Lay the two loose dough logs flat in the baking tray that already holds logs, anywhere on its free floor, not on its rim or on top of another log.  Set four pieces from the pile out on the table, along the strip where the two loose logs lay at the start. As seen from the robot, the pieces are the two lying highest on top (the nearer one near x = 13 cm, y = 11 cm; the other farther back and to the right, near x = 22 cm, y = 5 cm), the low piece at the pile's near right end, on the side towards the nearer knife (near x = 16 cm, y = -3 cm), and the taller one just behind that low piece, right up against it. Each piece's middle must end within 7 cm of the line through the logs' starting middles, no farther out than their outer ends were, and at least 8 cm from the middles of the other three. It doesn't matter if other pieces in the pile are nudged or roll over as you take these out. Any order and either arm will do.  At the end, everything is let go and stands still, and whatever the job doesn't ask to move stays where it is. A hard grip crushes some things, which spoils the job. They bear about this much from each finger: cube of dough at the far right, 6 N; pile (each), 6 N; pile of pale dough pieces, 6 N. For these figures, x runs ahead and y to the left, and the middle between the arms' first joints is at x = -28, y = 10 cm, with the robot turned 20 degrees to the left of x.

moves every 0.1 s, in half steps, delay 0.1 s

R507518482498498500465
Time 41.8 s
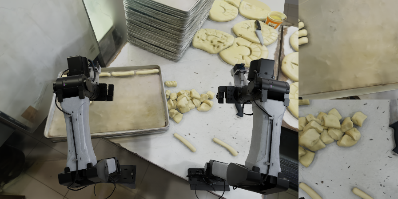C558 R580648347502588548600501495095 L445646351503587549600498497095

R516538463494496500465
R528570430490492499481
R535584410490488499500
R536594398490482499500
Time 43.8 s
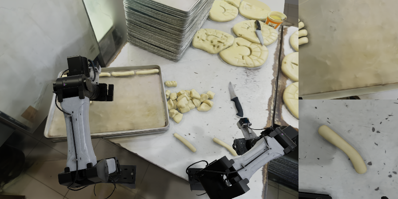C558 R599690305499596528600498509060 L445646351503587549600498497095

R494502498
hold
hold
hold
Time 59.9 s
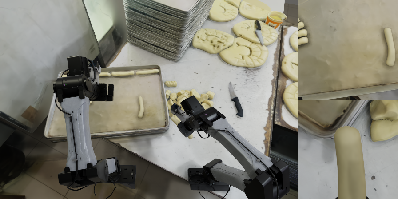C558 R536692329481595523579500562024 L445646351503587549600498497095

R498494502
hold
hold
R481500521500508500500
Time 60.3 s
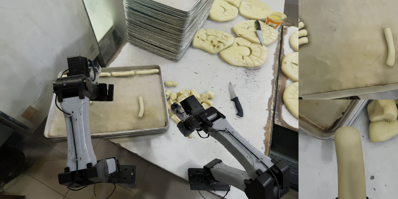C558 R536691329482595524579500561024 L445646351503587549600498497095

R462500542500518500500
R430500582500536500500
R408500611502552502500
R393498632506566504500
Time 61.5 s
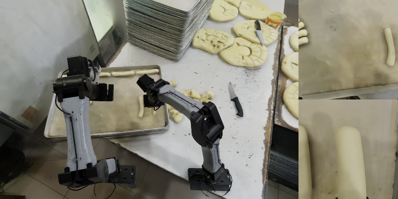C558 R501700367497596529600500509024 L445646351503587549600498497095

R503556510
R504546506
R506538504
R506528502500500496521
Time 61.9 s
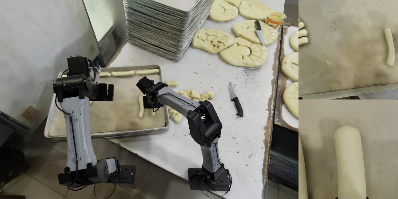C558 R500705369497595530600501507024 L445646351503587549600498497095

R508524500500500496521
R510524497500500496513
R512526495498500494500
R510522495498500494500
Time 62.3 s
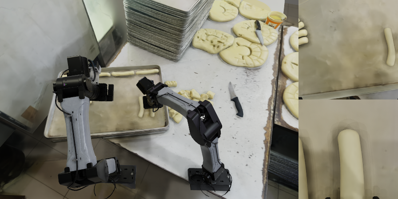C558 R500706369497595531600501507044 L445646351503587549600498497095

R506512500
R504508500
R504506498
R502504498
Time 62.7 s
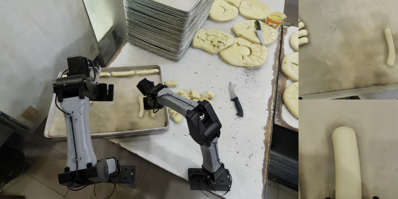C558 R501707369498595531600500506044 L445646351503587549600498497095

hold
hold
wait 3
R500470496
R501442490
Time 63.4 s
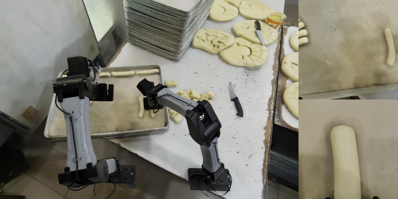C558 R501708369499595531600499506044 L445646351503587549600498497095

R535410490498522502530
R570382492498542506530
R624392497497578510517
R667406505497606512500
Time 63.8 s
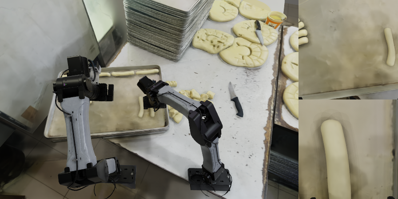C558 R506701367502596527600498497073 L445646351503587549600498497095

R675430506495616512500
R664454497493614510500
R621468487492590508500
R587468485496572508500
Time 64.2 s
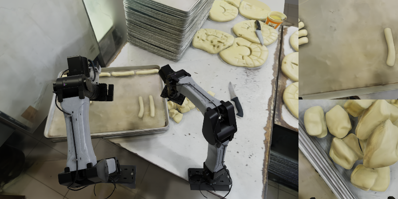C558 R532694371511597521584502446073 L445646351503587549600498497095

R547466485500544506500
R523466487502526506500
R510464491504514506500
R508464494506508506500
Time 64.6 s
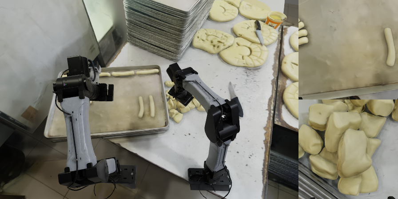C558 R539694370515598515570500429073 L445646351503587549600498497095

R506464496506506506500
R506464496506506506500
R506468498504504504500
R502480500
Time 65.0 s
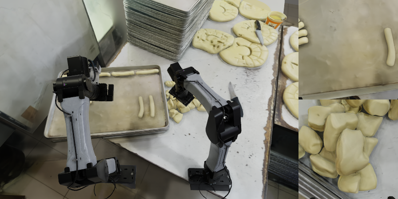C558 R540691370514598516568502427073 L445646351503587549600498497095

R500492500
hold
hold
hold
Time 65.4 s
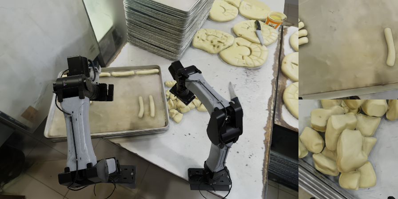C558 R540689370513598517568503427073 L445646351503587549600498497095

hold
R504528504496512500500
R510552507492522498500
R512568507490524499500
R512584507488522497500
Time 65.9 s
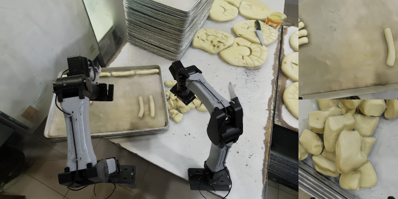C558 R541690370514598516564504423073 L445646351503587549600498497095

R508586504488514497500
R506580506492508498500
R506574506496504498500
R506572508
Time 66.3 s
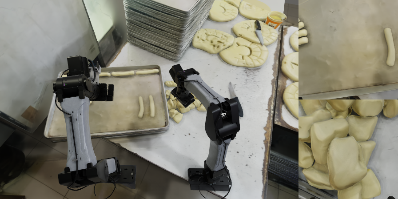C558 R543699371515598512558501419073 L445646351503587549600498497095

R506572508
R505572510
R504560506
R502546504
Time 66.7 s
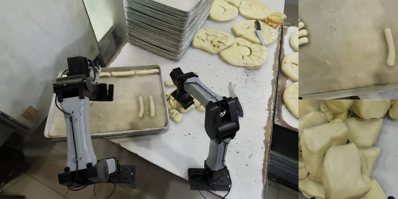C558 R544705372515598512557501418073 L445646351503587549600498497095

R502534500
R502532498494498498500
R504532496492498496500
R504532494492498496500
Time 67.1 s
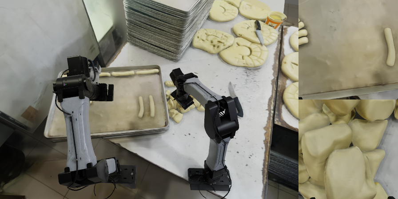C558 R544706373515598513557503418073 L445646351503587549600498497095

R504528494494498496500
R502518494
R502506498
hold
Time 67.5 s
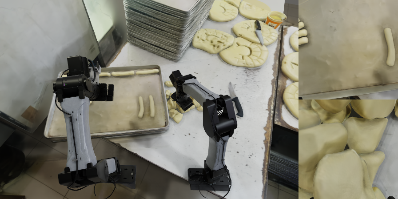C558 R544710372516598510557499418073 L445646351503587549600498497095

hold
hold
hold
R502500500500500500491
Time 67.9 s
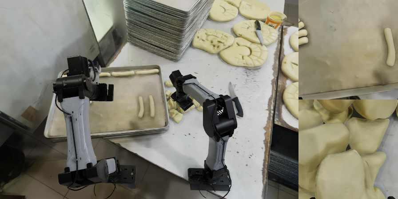C558 R544710372515598510557500418073 L445646351503587549600498497095

R502500500500500500491
R502500500500500500482
R500500500500502500487
R500500500500502500493
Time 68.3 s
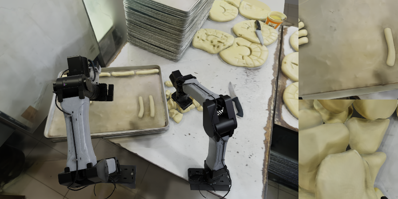C558 R544710372515598511558500418057 L445646351503587549600498497095

hold
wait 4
R502498498498500500506
R502498498498500500506
R502498498498500500496
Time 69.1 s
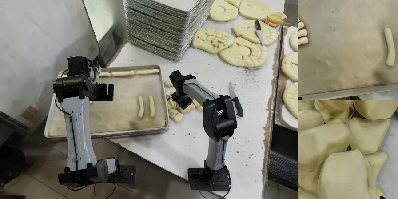C558 R544710372516598510558500418057 L445646351503587549600498497095

R500498502500500500492
R500498500500500500495
hold
hold
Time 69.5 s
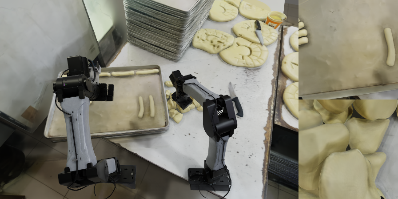C558 R544710372516598510558500418053 L445646351503587549600498497095

hold
R500478496
R500458494
R492450468
R485448451
R480454427508500502500
